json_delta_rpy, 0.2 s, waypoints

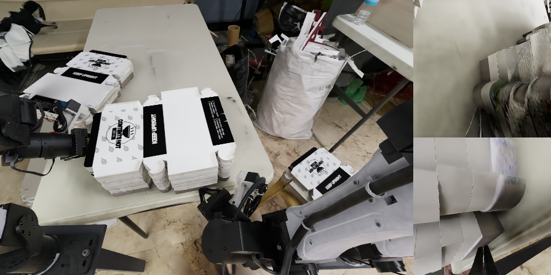R 122 -13 10, 74 49 -47, -28 -42 -87, 0. L 263 266 14, 46 -59 -66, -20 -79 57, 0. Camera -44 -9 460, 59 -3 -81, -3 -100 2

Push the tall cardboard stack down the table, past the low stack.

{"right": {"position": {"x": 0.9, "y": -3.4, "z": 3.2}, "rotation": {"roll": 0.7, "pitch": -0.1, "yaw": -0.1}}, "left": {"position": {"x": 5.1, "y": -1.2, "z": 3.9}, "rotation": {"roll": 0.3, "pitch": -0.7, "yaw": -0.1}}}
